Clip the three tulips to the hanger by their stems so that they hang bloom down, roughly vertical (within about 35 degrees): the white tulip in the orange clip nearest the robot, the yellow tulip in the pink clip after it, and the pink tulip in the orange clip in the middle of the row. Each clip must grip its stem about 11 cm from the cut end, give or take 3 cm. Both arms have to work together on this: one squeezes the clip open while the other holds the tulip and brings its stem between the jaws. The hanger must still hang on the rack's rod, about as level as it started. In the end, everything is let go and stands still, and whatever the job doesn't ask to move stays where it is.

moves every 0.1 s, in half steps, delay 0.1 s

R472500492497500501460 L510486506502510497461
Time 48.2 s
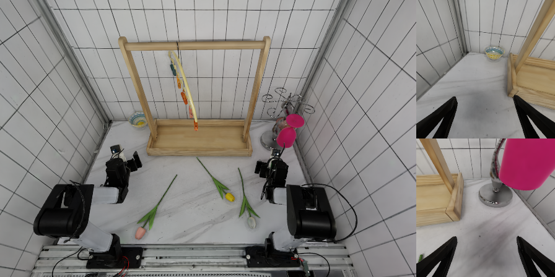C550 R577702383518544588598499480093 L402693389477529593597494525093

R445500482493500503460 L522472514503518495461
R424498474491502504466 L531456519505526492478
R421494467491506504486 L535436527510530492500
R431500464488510504493 L538426530512534491500
R460506470489512503500 L531442522510528492500
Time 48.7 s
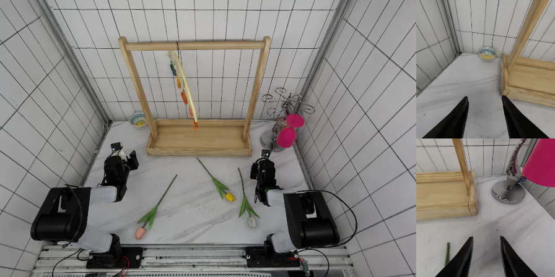C550 R563701380513547587599500485041 L406689391488529595598490515055

R461504471487514502500 L532448520507530493500
R453496473490514501500 L535446519507532493500
R434488473492512502500 L539434524510534492500
R454482483496512502500 L532438520510528495500
R461484480496514502500 L534438517510528495500
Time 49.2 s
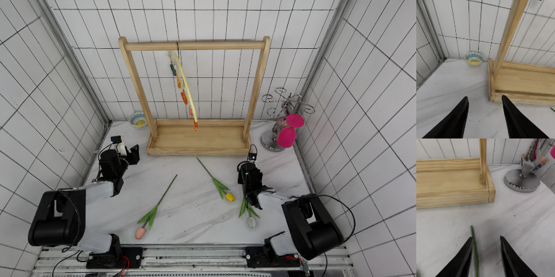C550 R548704374512555583599500486041 L412682395506527596599484498055

R455486477493514503500 L534438517509530494500
R436484474493512503500 L537430521511534493500
R452484482496512502500 L528436515510528495500
R459492479494514501500 L531438515510530495500
R456502472491514499500 L534442514509532494500
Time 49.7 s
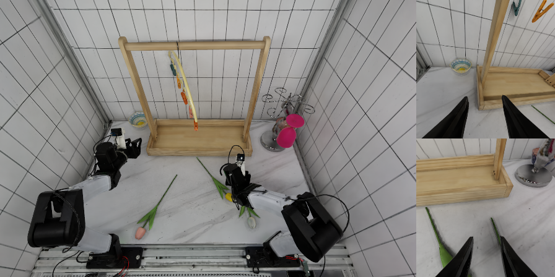C550 R535702370511559580599503485041 L417674398523523595596480481055

R439500469489512498500 L539434517510534492500
R454496479494510499500 L531448515508528495500
R460496477492512497500 L532456513504528493500
R458500474493514496500 L533460516503530492500
R439498469490512496500 L535450519505534492500
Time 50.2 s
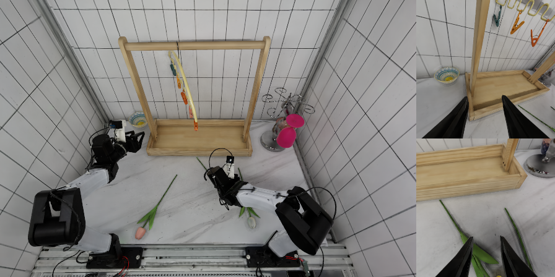C550 R522702366510564576599504484041 L423664401539517590591478465055

R457498475495510497500 L527456514504528493500
R464498475495512497500 L529456511504530493500
R460498473494512494500 L531454510504532493500
R440496472494510494500 L535448515505534492500
R454494476496508495500 L527458510504528493500
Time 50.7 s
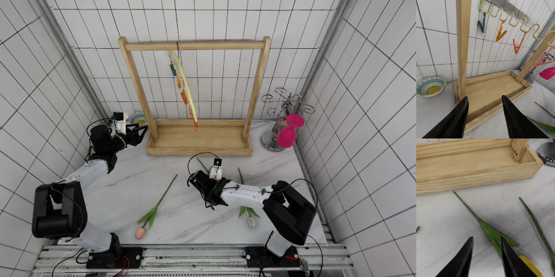C550 R507702361510568572598505482041 L429657404555512582582476449055

R462496474494510494500 L527458510503528492500
R460498473495510492500 L529456511503530492500
R441498470494510494500 L533446516505534492500
R458498474497508493500 L525458509504528493500
R463498472495508492500 L526462504501526494500
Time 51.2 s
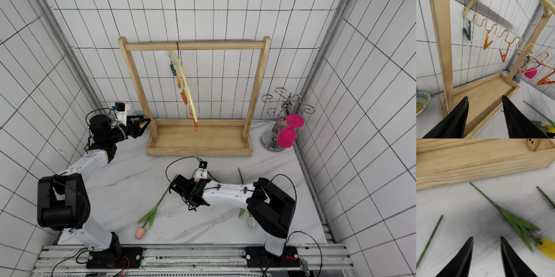C550 R492702356508572569598507481041 L434648408569507572571474435055

R461498471495508492500 L527466503501526494500
R442498468493506493500 L528460508501528494500
R456500472495506492500 L523468505501524494500
R461502471494506491500 L522474502500520496500
R459504467491506492500 L519478500500518496500
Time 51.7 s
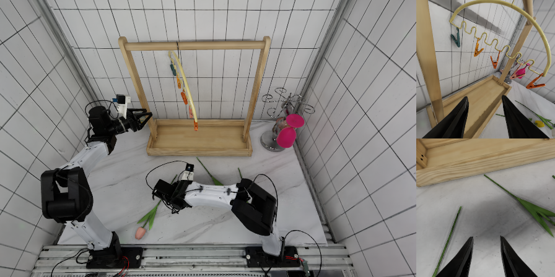C550 R479701351508574567597509479041 L438642409578503563561474426055

R442504461490504494500 L520476503502518497500
R459506467493502493500 L515478502501514498500
R463506465492504490500 L513484501501512498500
R460508466492504490500 L512488500499510497500
R442506464493504493500 L512490500499510497500
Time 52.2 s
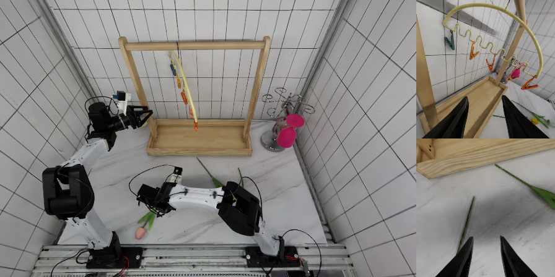C550 R466701346506577563597510478041 L439639410581501558556473422055

R463508465494502491500 L511490502501508498500
R472508466492502490500 L509488501503506499500
R480508471493504489500 L509488501
R474506474494502491500 L507488500
R479510473495502490500 L507488500
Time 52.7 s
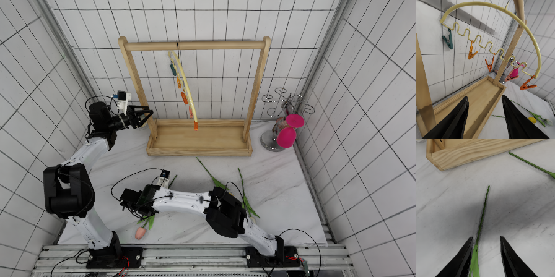C550 R453700341504580560596513477041 L440639410582501557555472421055

R497512479496500488500 L507490500
R501510484497502486500 L506490501
R504510486498502487500 L506490501
R498508485499500490500 L507490500
R501510484497500489500 L507488500
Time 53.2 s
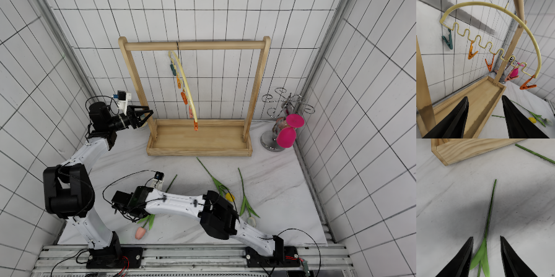C550 R447701339503581558596514476041 L440639410582501557555472421055

R501510484497500489500 L506490501
R500510488499500490500 L506488501
R506510487500500488500 L506490501
R506510487500500488500 L506490501
R506510490500500488500 L506490501
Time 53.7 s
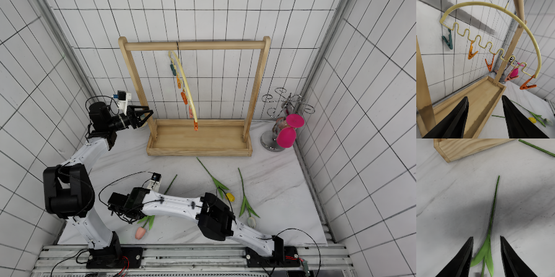C550 R444701337502582557596514476041 L440639410583501556555472421055

R511510490500500488500 L506490501
R516510493498500487500 L506490501
R516510493500500488500 L507490500
R515510495500500488500 L506494499
R515510495500500488500 L503496499
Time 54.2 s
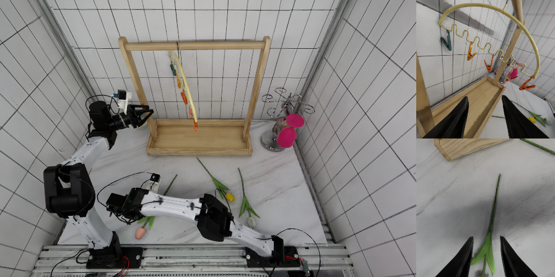C550 R444701337502582557596514476041 L440638410583501555553473420055

R515510495500500488500
R515510495500500488500
R514510497502500489500
R512510496502500489500
R512508496502498489500
R509506496503498492500
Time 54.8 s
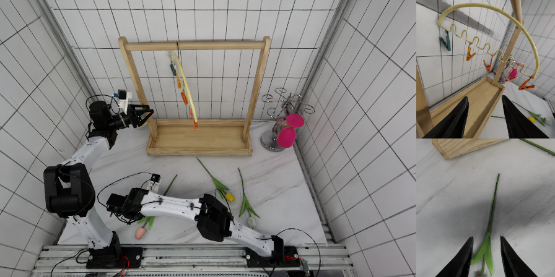C550 R444701337504583556596512476041 L441638410584501555553473420055

R509504496503498492500
R509504496503500492500
R509504496503500492500
R509504496503500492500
R508504498503500492500
R508504498503500492500
R507504500503498492500
R509502501503500495500
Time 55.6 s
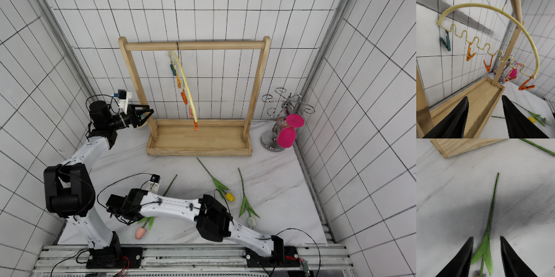C550 R444702336505583556596511476041 L441638410584501555553473420055

R506502501
R506502501
R507502500
R507502500
R507502500
R517520518503496495500
R525540535503494495500
R524552541504492498500
R503526544506492509500
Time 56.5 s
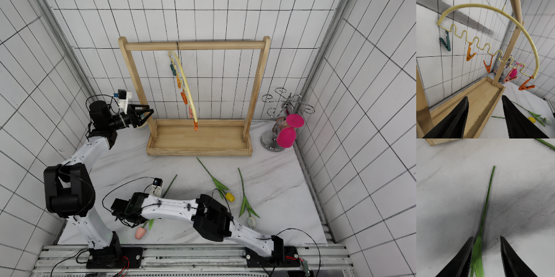C550 R449711336510583555597503477041 L441638410584501555553473420055

R485502543506494518500
R482490529504494517500
R487502520503494511500
R493510515501496506500
R498516511
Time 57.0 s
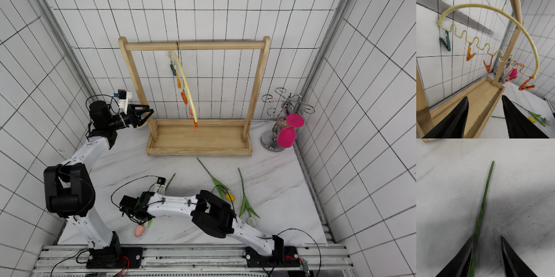C550 R448716342505582558598508480041 L441638410584501555553473420055

R502520508
R502518508
R502518508
R505524508
R506528509
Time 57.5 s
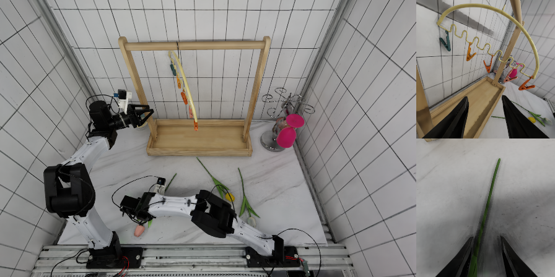C550 R447718342503581558597511480041 L441638410584501555553473420055

R507532507
R510536506
R510534506
R510534506
R511534505496500495472
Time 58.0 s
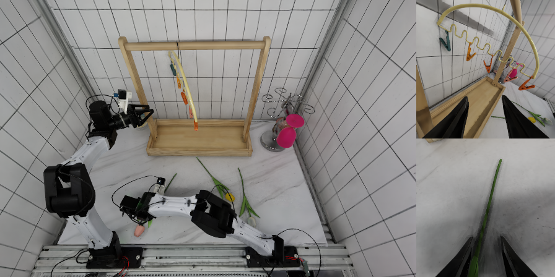C550 R447718342502581558598511481041 L441638410584501555553473420055

R511534505496500495472
R511534505496500495485
R508532503
R508532503
R508532503
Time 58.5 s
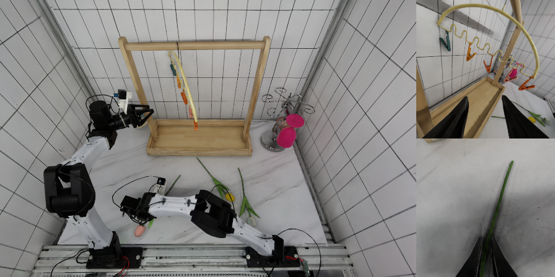C550 R447718343503581559598511481013 L441638410584501555553473420055

R510532504495500497487
R510532504495500497487
R509530501496500495500
R512530500494500494500
R512530500494498494500
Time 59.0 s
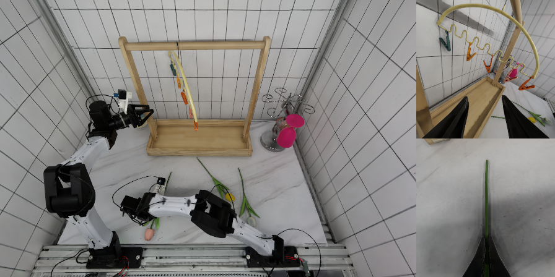C550 R447718343502580560597512481004 L441638410584501555553473420055

R512530500494498494498
R512530500494500494498
R513530498494500494498
R513530498494500494498
R513530498494500494498
R513530498494500494498
R513530498494500494498
R513530498494500494498
R513530498494500494498
R513500498494500494498 L523498512
R513470498494498494498 L547496527500502500500
R512466500493498496498 L547496527
R517438506498492499498 L548500530
R519410514504488505498 L543502534494496501500
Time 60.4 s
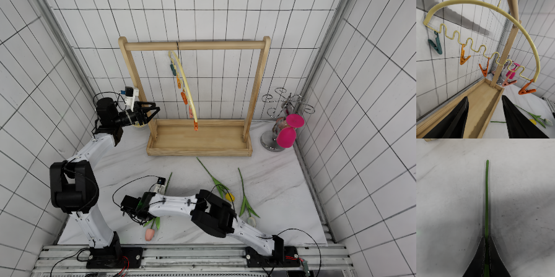C550 R448718343503581558598509481004 L449637412586500551549475417055

R521398515506486509498 L537502535494494501500
R530386528513480517498 L541504537493494500500
R538390538518474521498 L547510534493496500500
R542404543520472522498 L543510536493496500500
R537412551521472523498 L535510531493496500500
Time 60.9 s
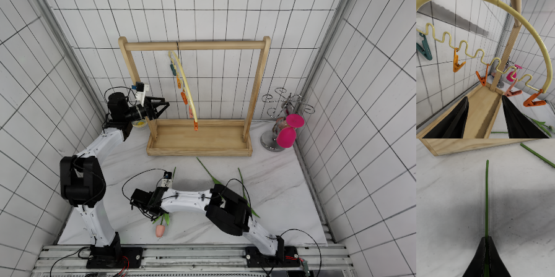C550 R458709345498580560599509491004 L458635418587499550548476416055

R532416555524470526498 L528510527492494502500
R537420554525470525498 L522508525493494500500
R515426540520476522498 L513510520493494500500
R510422544521474523498 L506514513493494500500
R518424547523472524498 L498516511492494502500
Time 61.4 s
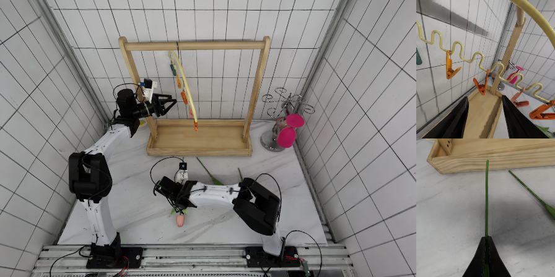C550 R471702354486575565599515505004 L464634422587499550548476416055

R541428547524470522498 L496514510493494500500
R526428542522478521498 L497512508494496501500
R516422546525476520498 L497512508494496501500
R516424546526470519498 L499510506494496501500
R537428551527468517498 L499512506494496501500
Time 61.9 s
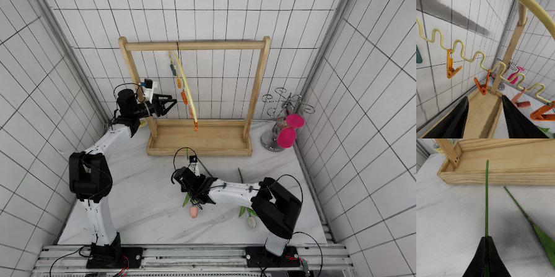C550 R481699361474569568597519518004 L464635422586500550549475416055

R526428545525476516498 L499512506494496501500
R519422545528472515498 L499510506494496501500
R516422546529468514498 L499510506494496501500
R533424553530466512498 L499510506494496501500
R524428545528474512498 L499510506
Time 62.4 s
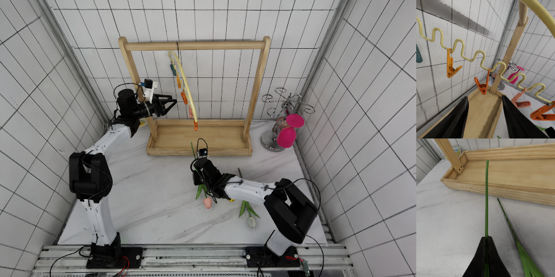C550 R491695370464563569593519531004 L464635422586500550549475416055

R516424543530470509498 L499510506
R515422545532464506498 L497508505
R526420554535462505498 L498506503
R534416566538462503498 L499504502
R524412564540458499498
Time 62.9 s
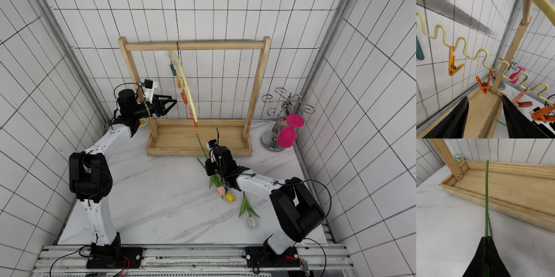C550 R502692381457558569589516543004 L464636423586501552550473418055

R511412558540458499498
R503414568543456496498
R505424571542456493498
R503432563538460493498
R506434563541460490498
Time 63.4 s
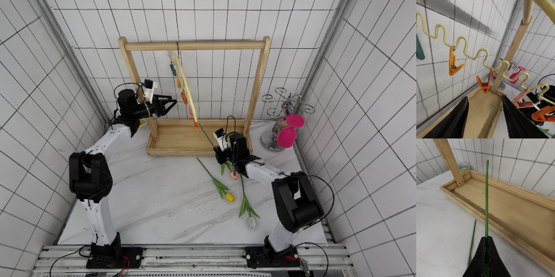C550 R510685394447551568580504560004 L464636423585501552550473418055

R505432567542456489498
R501440555537462490498
R505444557540462489498
R503446556541458488498
R498448564546454486498
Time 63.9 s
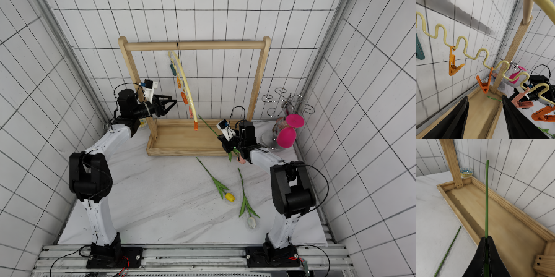C550 R514681407438544565567487573004 L464636423585501552550473418055

R499450563549454486498
R489452552552456488498
R478452543554456489498
R458448545556456497498
R444440548559458504498
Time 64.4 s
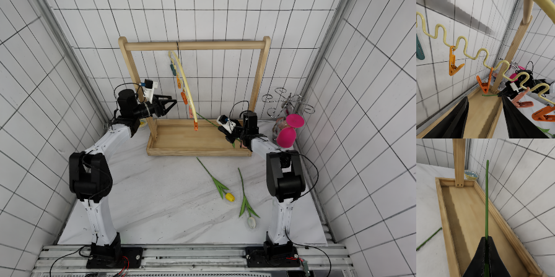C550 R514679420427536559548465581004 L464636423585501552550473418055

R433434550561460512498
R428430547560462516498
R419424535560462525498
R411422522555464532498
R409418507547466541498
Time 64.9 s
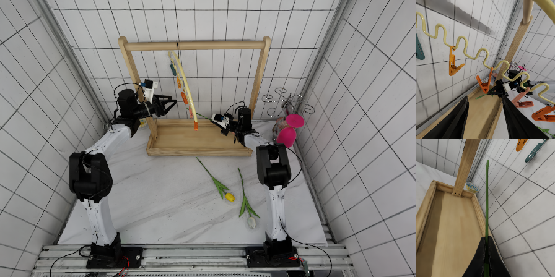C550 R504677432415515551536446576004 L464636423585501552550473418055

R411416496540468546498
R416408483529472551498
R423402473519472552498
R450410474515480540498
R461410471505482534498
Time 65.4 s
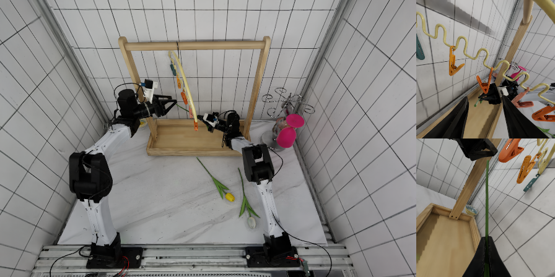C550 R486672434408486536538446575004 L464636423585501552550473418055

R471414470497484531498
R473420476494484529498
R478442482496488521498
R482454484491490518498
R485460486490492515498
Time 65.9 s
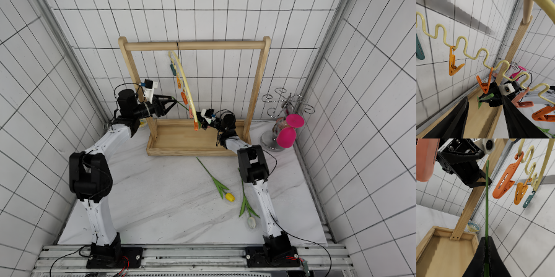C550 R480662430408473528538454580004 L464636423585501552550473418055

R489458488490494515498
R486456489493494515498
R489458491497496512498
R489456491497496512498
R492458490497496512498
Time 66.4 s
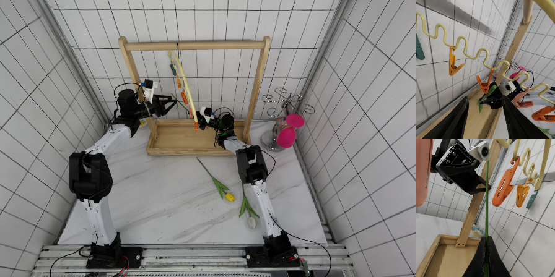C550 R478660428408471527536463586004 L464636423585501552550473418055

R490458489495496511498
R492460490498496511498
R494460491502498508498
R497462493505500508498
R499462494507500507498
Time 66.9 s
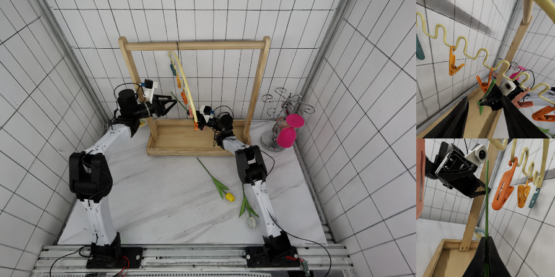C550 R477659428408470526535469589004 L464636423585501552550473418055

R499464494507500507498
R499464494508500505498
R499468494508502505498
R499472494507502504498
R499470494507502504498
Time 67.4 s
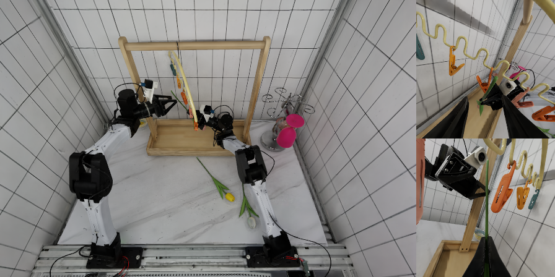C550 R477658428408469526535470589004 L464636423585501552550473418055

R499472494507502504498
R499472494507502504498
R499472494507502504498
R499472494507502504498
R499472494507502504498
R499472494507500504498
R499474494507500504498
R500476496507500504498
R502478497
R501480498
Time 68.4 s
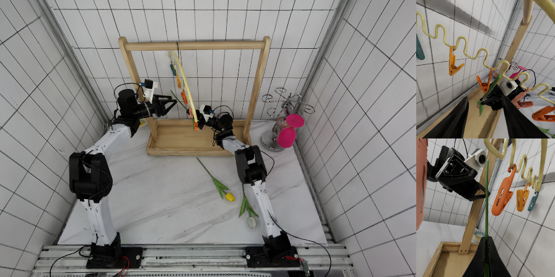C550 R476657427409468526536469588004 L464636423585501552550473418055

R501482498
R501484498
R501486498
R501486498
R501488498
R500488500
R500488500
R501490503 L519500514
R501492506 L535498527
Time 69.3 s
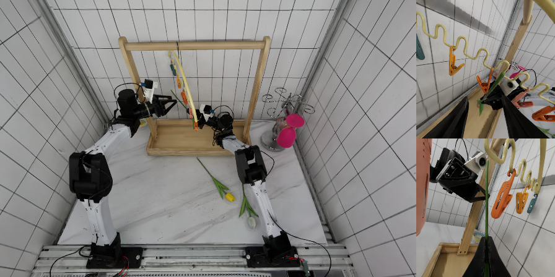C550 R477655427409467525536468587004 L464636423585501552550473418055

R503496507500500500498 L540496530
R502504508 L538494526
R503514511 L527490521
R503514511 L521488520
R503514511 L518488516
